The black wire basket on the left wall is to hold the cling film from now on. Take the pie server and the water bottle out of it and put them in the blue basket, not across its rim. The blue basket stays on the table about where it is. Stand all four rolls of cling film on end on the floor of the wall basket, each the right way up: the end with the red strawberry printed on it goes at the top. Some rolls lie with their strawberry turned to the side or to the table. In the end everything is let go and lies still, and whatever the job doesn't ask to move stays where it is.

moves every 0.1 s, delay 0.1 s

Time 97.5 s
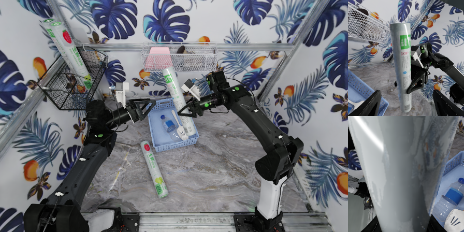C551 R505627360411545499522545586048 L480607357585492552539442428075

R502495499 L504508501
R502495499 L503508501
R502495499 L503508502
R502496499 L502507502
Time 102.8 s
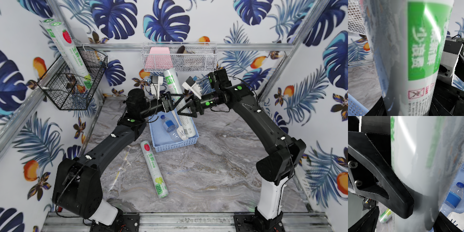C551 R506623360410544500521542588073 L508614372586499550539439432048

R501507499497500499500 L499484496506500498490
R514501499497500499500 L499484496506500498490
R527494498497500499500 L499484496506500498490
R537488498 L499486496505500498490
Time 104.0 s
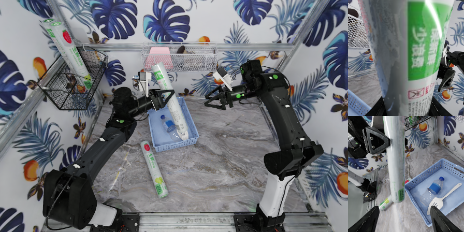C551 R535611363408539507522535591073 L495604370582494557546448428048

R501497489501496501500 L465492511497481510490
R498497489500496501500 L463491512497480510490
R498497492 L461491512496479511490
R498497493 L464495511496481510490
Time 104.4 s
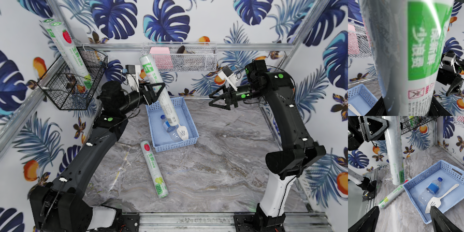C551 R536610361408538506520534592073 L485596372571498570562455436048

R498499495 L462493510496480510490
R498502497 L461492509497479510490
R499503499 L464494509496481509490
R499503500 L461491508497480510490
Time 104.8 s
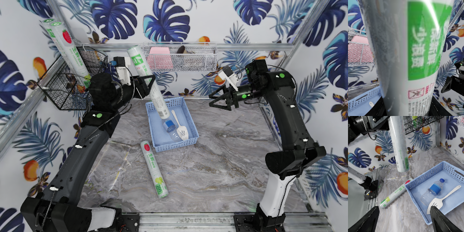C551 R535609360407537504518534592073 L475589375558501582576461447048

R500502501 L459489508497479510490
R500502501 L463492507497480509490
R500502501 L461491508498480510490
L459494510497479510490
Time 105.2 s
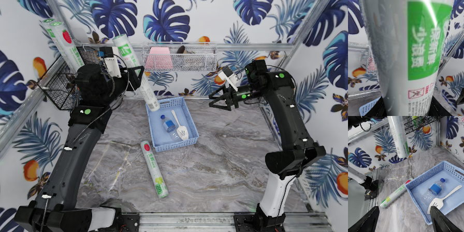C551 R535610360407538504518534592073 L465581376543502590586469460048

L462496510496481510490
L460496513496479510490
L460499516495479510490
L463505517494480509490
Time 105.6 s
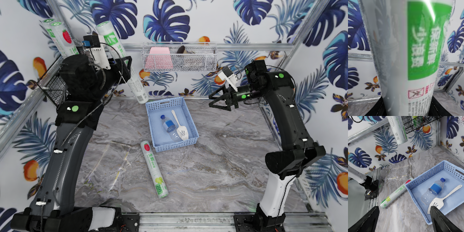C551 R535610360407538504518535592073 L455571375526499597594478475048

L460504517494479509490
L458501516494478510490
L461501515494480509490
L459499514495480509490
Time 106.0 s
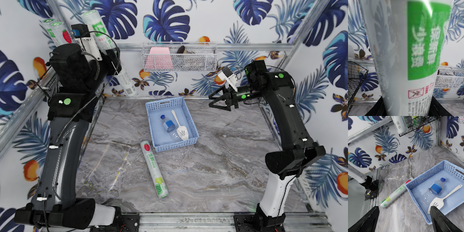C551 R535610360407538504518535592073 L444564378508498600599485492048

L461502514494480509490
L462503515494481509490
L472510514493486506490
L475513513493487505490
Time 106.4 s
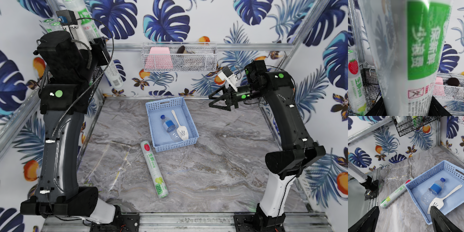C551 R535610360407538504518535592073 L435557379492496600599492508048

L478514513493489505490
L479511513493489505490
L479511513494490504490
L482513512494491504490
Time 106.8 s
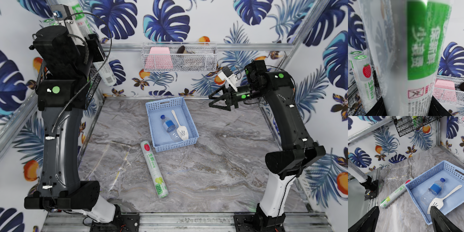C551 R535610360407538504518535592073 L430554379484495599599495516048

L484515513493492503490
L485515513493493503490
L485514514493493503490
L484516513493493503490
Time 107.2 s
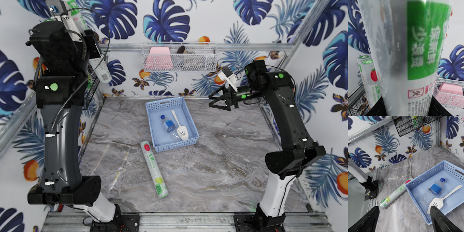C551 R535610360407538504518535592073 L428552379479493598598498521048

L487518513493494502490
L490520513493495502490
L493521513493497501490
L494521513493497501490
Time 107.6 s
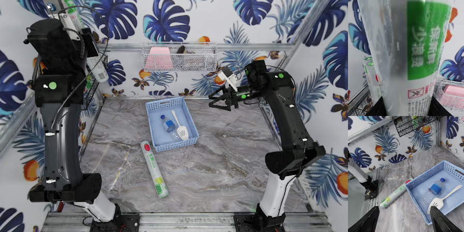C551 R535610360407538504518535592073 L426552379476493597597499524048

L494521513493498501490
L494521513493498501490
L495520513493498500490
L496518512494498500490
L498513508495499500490
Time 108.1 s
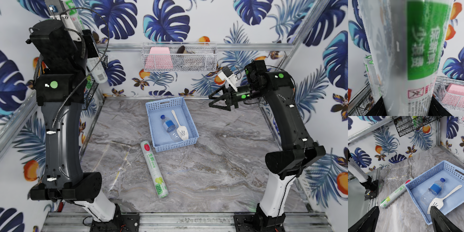C551 R535610360407538504518535592073 L425556382475497597597501526048

L499504501
L500497496
L500493495
L500492495
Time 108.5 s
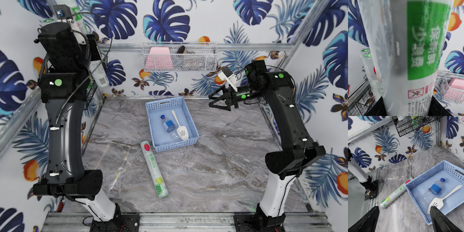C551 R535610360407538504518535592073 L424558384474501597597502526048

L500492495
L500492495
L500492495
L500493496
L500493496
L500494496
L501494496
L501495497
L501495497
L501496498
L500497499
hold
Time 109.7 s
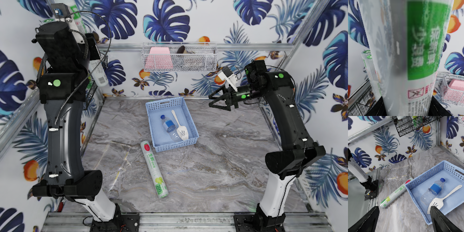C551 R535610360407538504518535592073 L424557383474500597597501526048

hold
hold
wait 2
L485502501500497500490
L470504502501493500490
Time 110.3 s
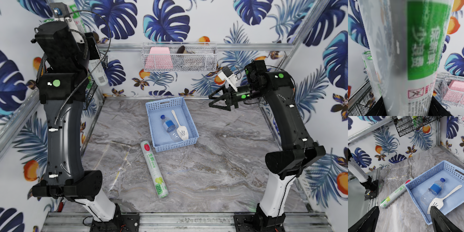C551 R535610360407538504518535592073 L424557383474499596596501526048

L458506502501490500490
L454510505501489500490
L456512506500490500490
L457513507500490500490
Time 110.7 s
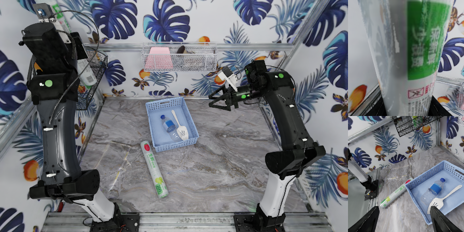C551 R535610360407538504518535592073 L408557382461496592592501539048

L458517509500491500490
L459523513498492499490
L467527515497494499490
L470531517496495498490
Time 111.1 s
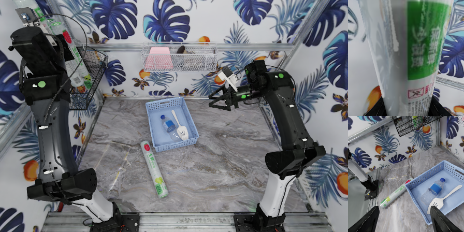C551 R535610360407538504518535592073 L395559381451495587587500549048

L470538521495496498490
L467545522494496497490
L466547523493496497490
L476538521494498497490
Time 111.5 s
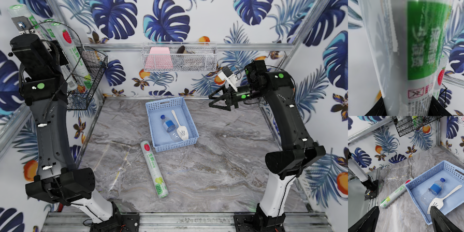C551 R535610360407538504518535592073 L385567382446498584584501554048

L483538520496500498490
L488538518497501498490
L489540516496501498490
L492526510498501498490
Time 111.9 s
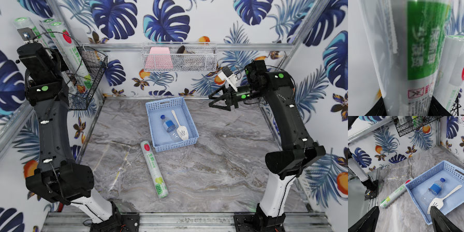C551 R535610360407538504518535592073 L380578387444503583583502556048

L496514505
L498510504
L499514503
L500514502
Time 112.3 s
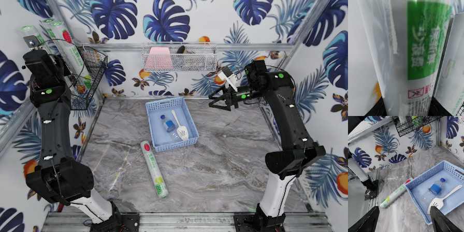C551 R535610360407538504518535592073 L379582388444503583583502556048

L500511500
L501508499
L500507499
L500507499
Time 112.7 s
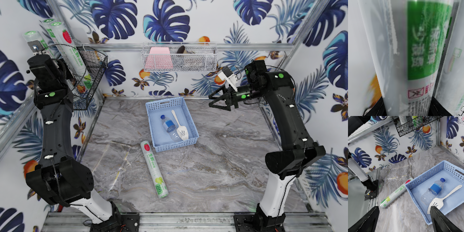C551 R535610360407538504518535592073 L379586388444503583583502556048

L501505500500501499529
L501505500500501499529
L501506500499501499525
L500515502496501497500
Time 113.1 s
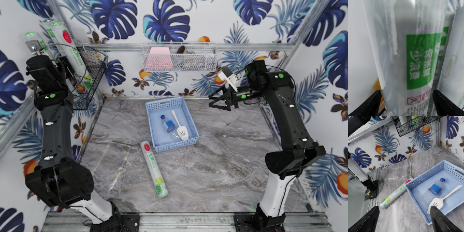C551 R535610360407538504518535592073 L379580387444495583583501556076

L498527506492501496500
L497534509490501495500
L497534510490501495500
L497533509490501495500
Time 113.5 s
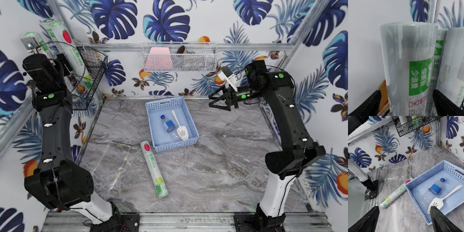C551 R535610360407538504518535592073 L379579386445494583583500555076

L497529508491501496500
L497523507494500497500
L498516506496500498500
L499508504
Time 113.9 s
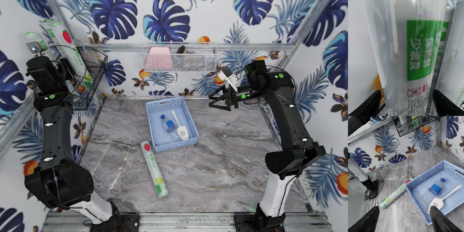C551 R535610360407538504518535592073 L379586388445502584584502555076

hold
L501495499
L501494499
L501494499
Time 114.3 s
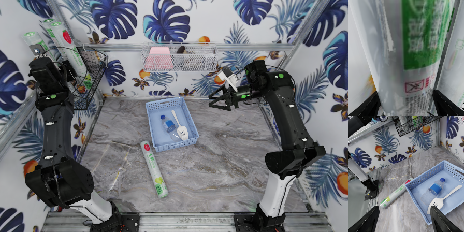C551 R535610360407538504518535592073 L379588388445504583584502555076

L501494499
L501494499
L501494499
L501494499
L500494499
L500494499
L509492487
L518489475
L525487463
L523485467
L526488469
L528500472
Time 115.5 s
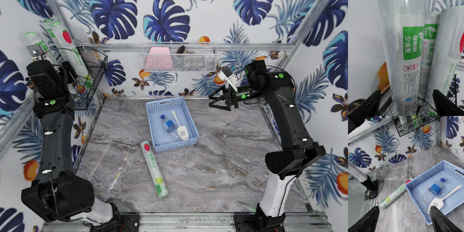C551 R535610360407538504518535592073 L386581378446499584584501554076

L533510473495499498500
L524509479495499498500
L523514478493498497500
L523526478490498495500
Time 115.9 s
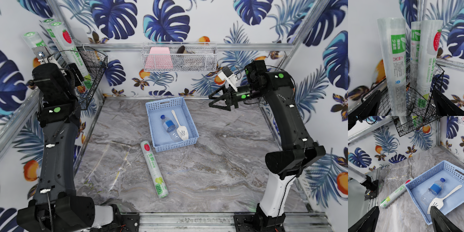C551 R535610360407538504518535592073 L396580372447499585585500553076

L528538478486499494500
L522533483487499495500
L518535483487498495500
L518540483485498494500
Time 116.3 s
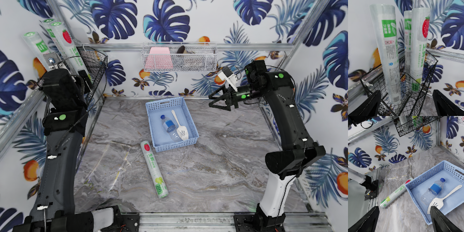C551 R535610360407538504518535592073 L404586367448508585585501552076

L524548482483499492500
L518540484485499494500
L517540483485498494506
L518542481485498494506
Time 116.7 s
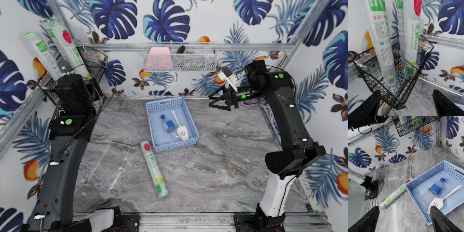C551 R535610360407538504518535592073 L412595364450521584586502550078

L524548480483499493500
L517540482485499495500
L515539481485498495500
L517541479485498494500
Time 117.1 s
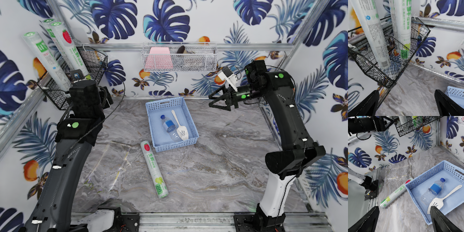C551 R535610360407538504518535592073 L420604361454533582587502548081

L523547477483499494500
L516539479486498495500
L515540479485497496500
L516541478485497495500
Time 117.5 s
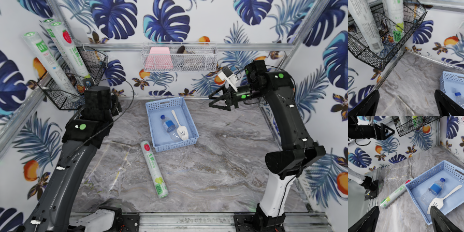C551 R535610360407538504518535592073 L428613357458545579588502547081

L521545476483499495500
L514539479485498497500
L513541479484498497506
L515543479483497497506
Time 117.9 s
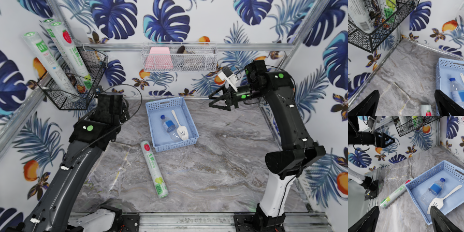C551 R535610360407538504518535592073 L435621353463555575590500545083

L521549477481498496500
L515542480483498498500
L513542478483498498500
L515542477484498497500
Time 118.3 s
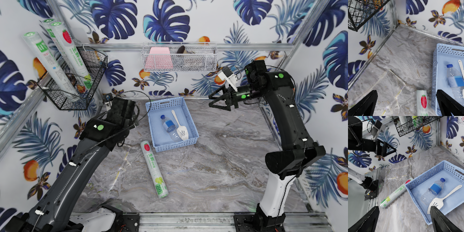C551 R535610360407538504518535592073 L442630350466565568590500544086

L521547476482500496500
L516542479483500497500
L515541479483499497500
L517542477483499497500
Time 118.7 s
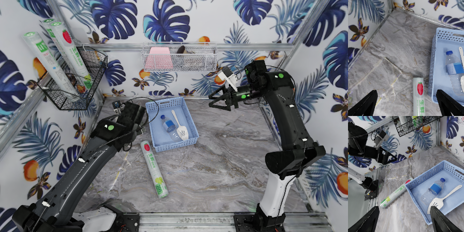C551 R535610360407538504518535592073 L450639346471574561590500543086

L522546474481500496500
L515540477483500498500
L514539476483500498506
L516540475483500498506
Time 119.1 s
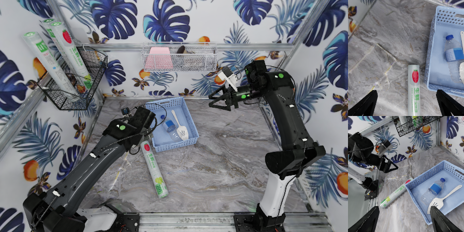C551 R535610360407538504518535592073 L457649343477582553591499542089

L520543473482501497500
L514538476484500498500
L510533477485499499500
L508529479487499500500
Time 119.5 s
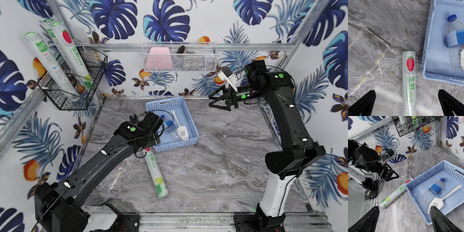C551 R535610360407538504518535592073 L465657339483588544591498540091

L508528479487500500500
L505527480487500501500
L502523482489500501500
L501520484490500502500
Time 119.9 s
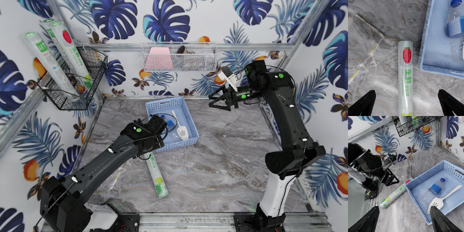C551 R535610360407538504518535592073 L469663336486591538592497540091

L500518484491501502500
L500518485491500503500
L499518484491500503500
L499518484491500503500
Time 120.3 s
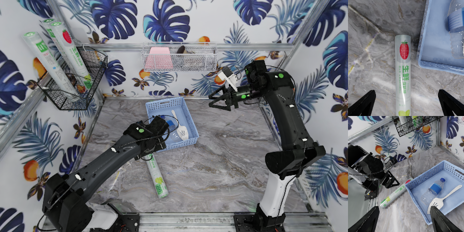C551 R535610360407538504518535592073 L471665335488593535592497540091

L496516485492500503500
L494513486493500504500
L493512487493500504500
L492511487494500505500
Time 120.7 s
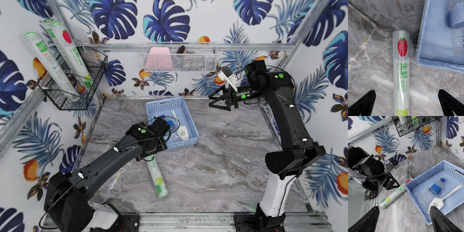C551 R535610360407538504518535592073 L472666335489593534592496540091

L492511487494500505500
L492511488494500505500
L492508489494500505500
L493505492496500504500
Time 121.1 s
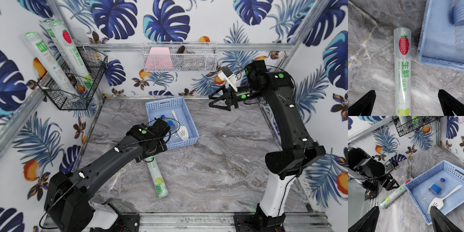C551 R535610360407538504518535592073 L471668333488594531592499540091

L495503494497500503500
L497501497
L498500499
hold
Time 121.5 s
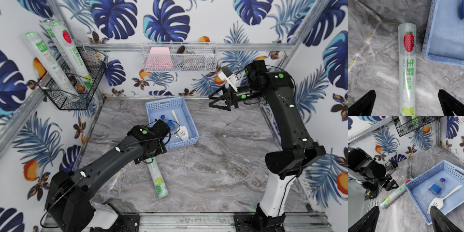C551 R535610360407538504518535592073 L470669331485595528592502540091

hold
hold
L499514503
L499529505
L499536507
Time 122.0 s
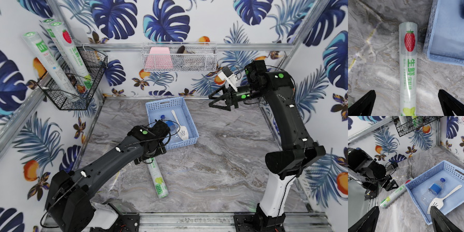C551 R535610360407538504518535592073 L469673330484595527592504540091

L501538511
L503535515504501496500
L503533516505501496500
L504522516505501496500
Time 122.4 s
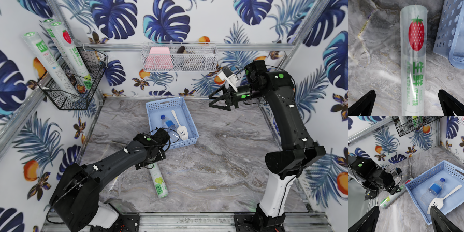C551 R535610360407538504518535592073 L468686330483595525591506540091

L506517515504501496500
L505515515504501496500
L503516512503501497500
L502516509502501498500
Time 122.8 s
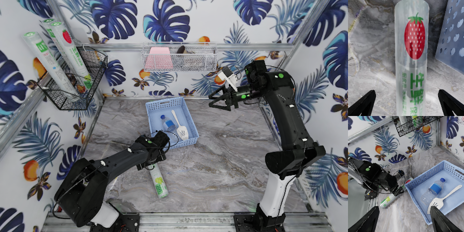C551 R535610360407538504518535592073 L468692332484595527591504540091

L502512509502501497500
L502510508502501497500
L502509508502501497500
L502509507502501498500
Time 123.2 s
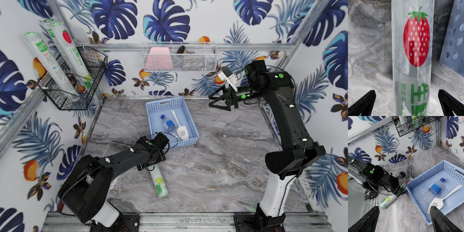C551 R535610360407538504518535592073 L468696333484595527591504540091

L502509506
L502507506
L501504506
L501502505
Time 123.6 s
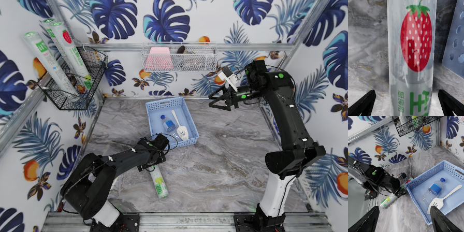C551 R535610360407538504518535592073 L469698334484595528591503540091

L501501504
L500501504
L500501503
L500501503
